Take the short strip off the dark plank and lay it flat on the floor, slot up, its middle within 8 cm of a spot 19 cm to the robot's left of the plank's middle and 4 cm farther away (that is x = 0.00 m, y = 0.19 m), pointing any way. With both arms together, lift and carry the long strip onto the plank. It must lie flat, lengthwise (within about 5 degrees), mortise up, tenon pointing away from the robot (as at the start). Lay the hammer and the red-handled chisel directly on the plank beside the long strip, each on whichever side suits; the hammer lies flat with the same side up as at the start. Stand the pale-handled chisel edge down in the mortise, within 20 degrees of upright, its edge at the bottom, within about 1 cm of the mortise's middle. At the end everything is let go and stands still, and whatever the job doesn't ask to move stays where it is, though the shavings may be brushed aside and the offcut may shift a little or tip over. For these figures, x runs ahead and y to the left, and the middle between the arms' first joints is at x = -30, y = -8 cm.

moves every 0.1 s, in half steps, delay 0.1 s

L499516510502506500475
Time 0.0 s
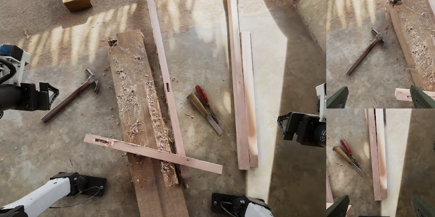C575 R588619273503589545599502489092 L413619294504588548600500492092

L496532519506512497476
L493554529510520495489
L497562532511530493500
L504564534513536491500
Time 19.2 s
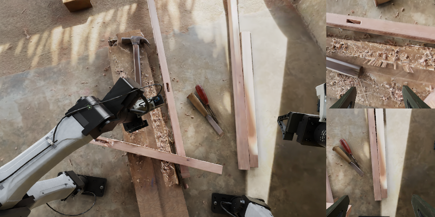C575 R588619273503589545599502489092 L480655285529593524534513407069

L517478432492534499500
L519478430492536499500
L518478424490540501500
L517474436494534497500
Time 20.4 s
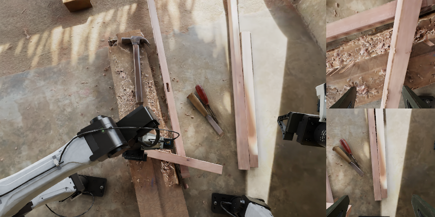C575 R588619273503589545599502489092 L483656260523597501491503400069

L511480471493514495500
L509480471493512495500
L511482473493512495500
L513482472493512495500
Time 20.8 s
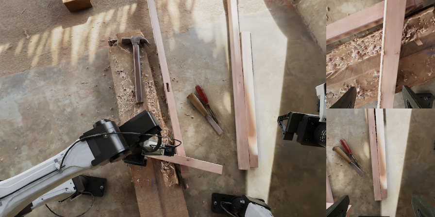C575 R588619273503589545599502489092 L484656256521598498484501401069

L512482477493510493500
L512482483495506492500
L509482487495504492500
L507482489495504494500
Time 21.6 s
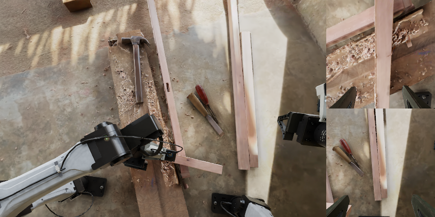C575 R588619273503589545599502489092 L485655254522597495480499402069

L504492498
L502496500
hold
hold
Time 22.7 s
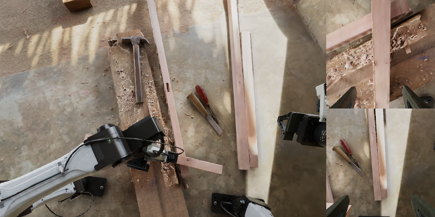C575 R588619273503589545599502489092 L487658252525597494478500403069

L497542494
L495544492
L493536493
L493532495
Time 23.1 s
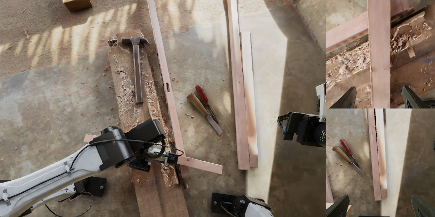C575 R588619273503589545599502489092 L488662252525597494477500403069

L496532496
L496534496
L494536497499498506500
L494538497497498506500
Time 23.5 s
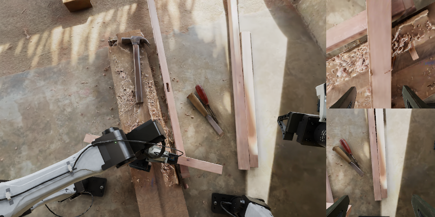C575 R588619273503589545599502489092 L488664252526596495477501403069

L494538497497498506500
L494534497497498506500
L491530495497498506500
L491526495497498506500
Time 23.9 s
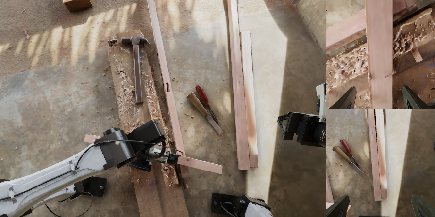C575 R588619273503589545599502489092 L488666252526596495477501403069

L491526495497498506500
L494524497497498506500
L494524497497498506500
L494520497
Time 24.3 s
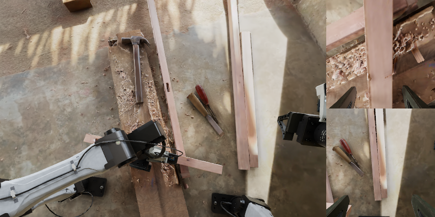C575 R588619273503589545599502489092 L488667252524597494477500403069

L496512498
L498504500
hold
hold
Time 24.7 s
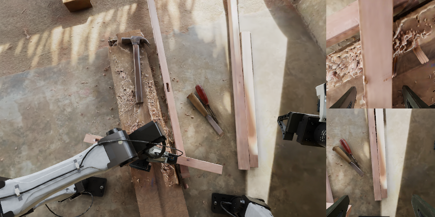C575 R588619273503589545599502489092 L487669252523597493477499403069

hold
L500500500502498500460
L500500500502498500460
L498500500502500500460
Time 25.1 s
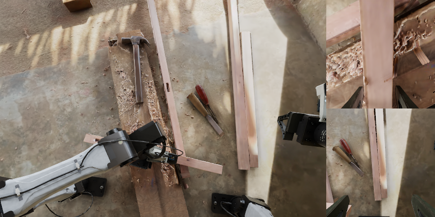C575 R588619273503589545599502489092 L487669252524597493478499402030

L498500500500500500469
L498500500500500500470
L498500500500500500470
hold
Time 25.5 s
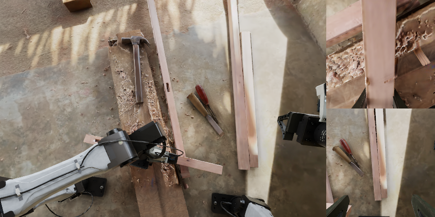C575 R588619273503589545599502489092 L487669252524597493478499402030

L500490500
L500480502
L506456503
L513432509
L524418536505484493490
L533412563509470487490
L526422578507456489490
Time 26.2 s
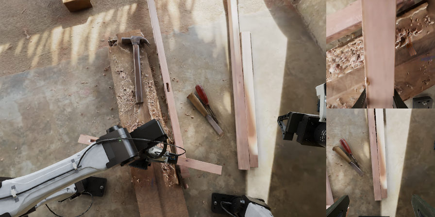C575 R588619273503589545599502489092 L487661253520598493482496402030

L518434589505446493490
L514444591505444493490
L512446589507442493490
L507444588507442493490
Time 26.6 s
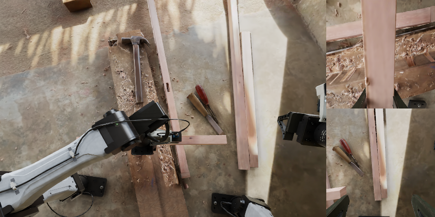C575 R588619273503589545599502489092 L488655265521598499509497400030

L505444588507442493490
L503446588507440493490
L499448587507440493490
L495450583507440493490
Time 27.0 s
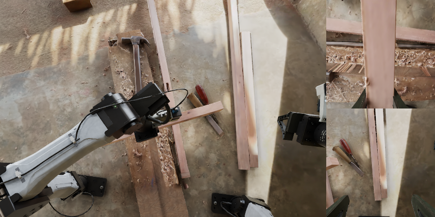C575 R588619273503589545599502489092 L488651276519598506537498407030

L493452581509440493490
L488454580509440493490
L484454576510440495490
L478456573510440495490
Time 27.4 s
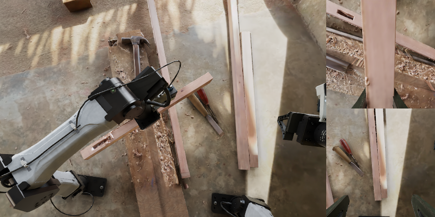C575 R588619273503589545599502489092 L487648285517598511561498421030

L473456571512440495490
L467458568512440495490
L463458566512438497490
L456462561512438497490
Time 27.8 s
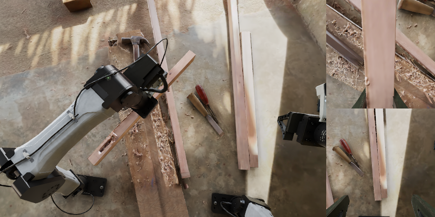C575 R588619273503589545599502489092 L483646293512598516581500441030

L452464557512438497490
L443468550512438497490
L439470547512438499490
L430474540512440499490
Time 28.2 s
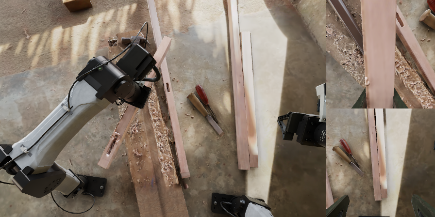C575 R588619273503589545599502489092 L477645298507598519593500464030

L421478533512440499490
L410486522512440501490
L403482516516442498490
L425470514520456498490
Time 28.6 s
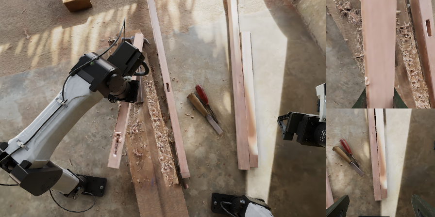C575 R588619273503589545599502489092 L464650301498598517600503495030

L427476510520462498490
L424490508518466498490
L412502503516466500490
L430490505514474501490
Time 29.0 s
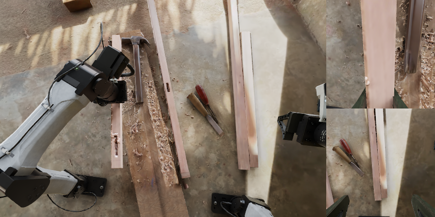C575 R588619273503589545599502489092 L454654300495598519599502513030

L438496505516480500490
L440508506516486500490
L430524501514486502490
L434534501512490503490
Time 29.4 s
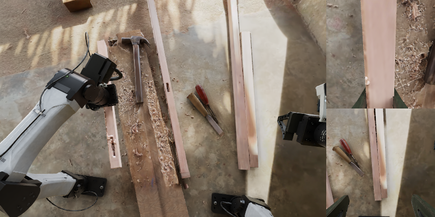C575 R588619273503589545599502489092 L445661298494598520597502523030

L442538502512494503490
L458516504512500503490
L469514507510502503490
L475516513512504503490
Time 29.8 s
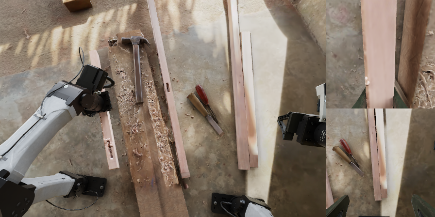C575 R588619273503589545599502489092 L439671296493598519596502526030

L477528512512502501490
L477536509510502503490
L481534512510502501490
L483530514508502501490
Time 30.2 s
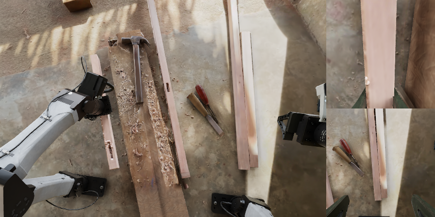C575 R588619273503589545599502489092 L437681296493597521597501526030

L486516516508502503490
L490514515506502503490
L490516517506502503490
L490516519504502504490
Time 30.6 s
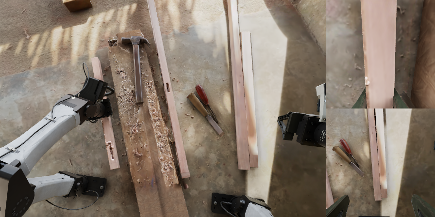C575 R588619273503589545599502489092 L436686296493597523597500526030

L490506515
L490502517
L492502519506502501490
L492506519506500501490
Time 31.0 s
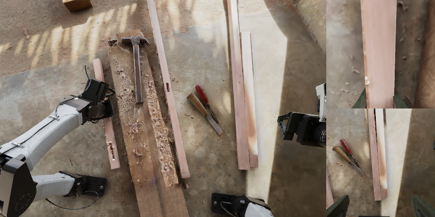C575 R588619273503589545599502489092 L436688296493597523597501526030

L490508515
L489512513
L489508511
L489504507
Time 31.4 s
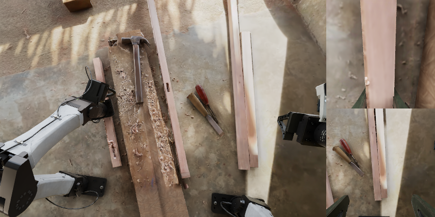C575 R588619273503589545599502489092 L436690298494597525597499526030

L489500507
L489500507
L491498507
L491498507
L491498507
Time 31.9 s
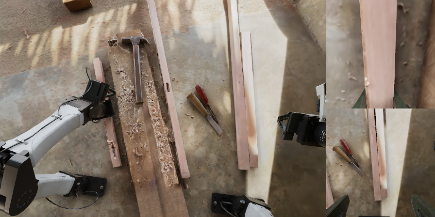C575 R588619273503589545599502489092 L436691298494597524597500526030

L493498507
L495498507
L497498506
L497498506
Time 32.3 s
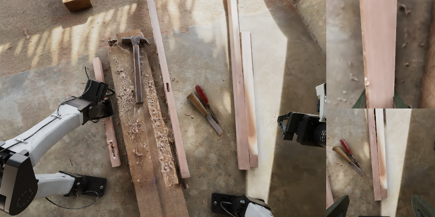C575 R588619273503589545599502489092 L435691298493597524597500526030

L498498504
L498498504
L500498504
R500500500500500500460 L500498504500500502529
R500500500500500500460 L500498504500500502529
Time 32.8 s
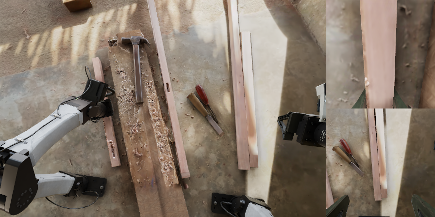C575 R588619273503589545599502489071 L435691298493597524597501526034

R500500500500500500475 L500498502502500502523
R500500500500500500493 L502496500
L504498500
L506498497
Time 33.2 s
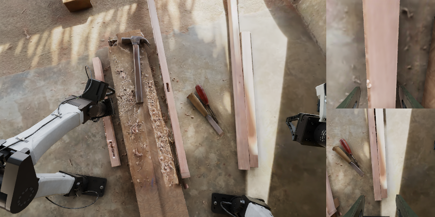C575 R588619273503589545599502489047 L434691299491597525597502526057

L506498497
L504498500
R490504501 L502490500
R482510504 L502484500
R458522506500496500500 L504464504
R437532509498496500500 L505446510
R452522501 L507452513
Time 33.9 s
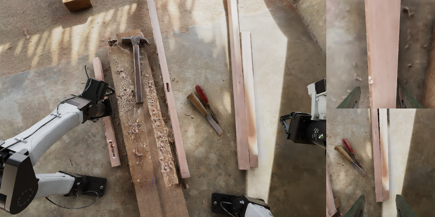C575 R582623275501590545600502494047 L434688298491597523597503526057

R454524501500502500500 L508448515506500495500
R448528506502502498500 L507446507
R446528504 L509446507
R450528501498504500500 L518432514506502497500
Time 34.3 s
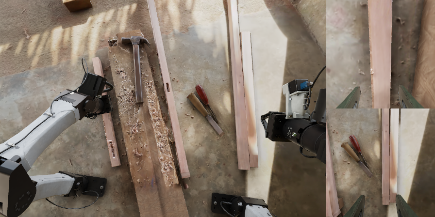C575 R573627276499590544600502498047 L435682300491597524597503526057

R450528503500504500500 L524422516506502497500
R448528506500502500500 L528414519508502497500
R448530504500502498500 L539416528512500499500
R448530506500502498500 L548422533514498501500
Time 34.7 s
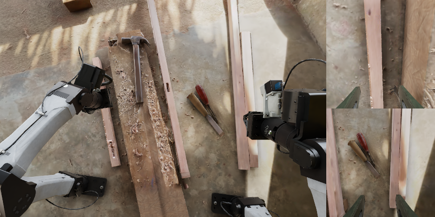C575 R562632278498590544600502502047 L438669303492596526597502524057

R447532508 L552430535514498501500
R468524505498506498500 L533462523508496501500
R468530505496506498500 L537478524504496504500
R461534508498504498500 L547482529505496506500
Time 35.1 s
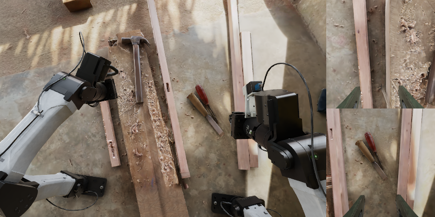C575 R555635278497590544600502503047 L445659308493594533597499522057

R447540510496500498500 L565474541511498505500
R466532506 L543482528506496503500
R467532508496502496500 L541488530507494505500
R459532508 L548492535509494505500
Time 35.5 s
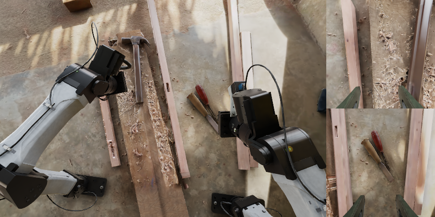C575 R547639280496590543600502506047 L454654314492592538598499521057

R447540510498500496500 L567494545513496505500
R466534506 L547498529509496505500
R468532505498502496500 L546502533509496505500
R461532508 L553502541511496505500
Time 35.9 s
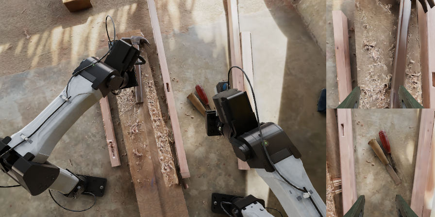C575 R539643281495590542600501508047 L463653320491590544598500520057

R447540510498498498500 L567504547513498507500
R464536506 L548508531509498505500
R466534506 L548512531509496505500
R458534506498500496500 L553510541513496505500
